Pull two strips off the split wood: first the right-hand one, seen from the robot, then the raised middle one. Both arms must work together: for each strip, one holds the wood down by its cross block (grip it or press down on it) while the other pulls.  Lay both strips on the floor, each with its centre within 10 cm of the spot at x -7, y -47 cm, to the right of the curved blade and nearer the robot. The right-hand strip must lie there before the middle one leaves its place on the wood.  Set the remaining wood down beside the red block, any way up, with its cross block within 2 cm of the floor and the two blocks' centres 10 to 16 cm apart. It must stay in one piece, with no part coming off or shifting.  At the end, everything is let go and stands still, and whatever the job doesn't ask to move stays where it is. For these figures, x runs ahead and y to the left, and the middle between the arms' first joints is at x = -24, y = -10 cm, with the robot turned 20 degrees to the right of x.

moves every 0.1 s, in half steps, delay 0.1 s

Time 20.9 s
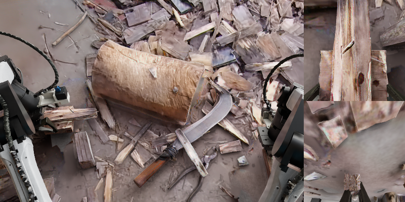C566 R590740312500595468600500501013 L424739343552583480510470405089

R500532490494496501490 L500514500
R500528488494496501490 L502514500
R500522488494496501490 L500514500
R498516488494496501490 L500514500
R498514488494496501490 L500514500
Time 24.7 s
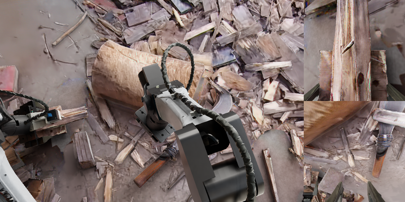C566 R495710323481598505562516424040 L417738341541584536525528407089

R339480554519566507500 L505460517511502496490
R344486547517566507500 L505462515511502494490
R365496541515558506500 L507466515509502494490
R383502540513550504500 L508470513509502494490
R417512538509538503500 L508474511509502494490
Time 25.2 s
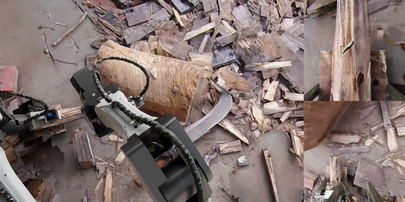C566 R461711332482596521537527411040 L417738341540583538525530408089

R439518535504528501500 L508478511507502495490
R453524524502518500500 L510482509507502493490
R455528522500512498500 L511486506505502491490
R456526516500508498500 L511488506505504491490
R458522513 L511490506505504493490
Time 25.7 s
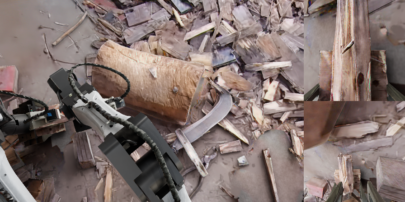C566 R449719339483595526526530408040 L416738342540583539525531408089

R468512505 L511494506505502493490
R476502504 L509498505505502495490
R486492498 L509504503503502495490
R489484498 L511512504
R493482495 L511512504
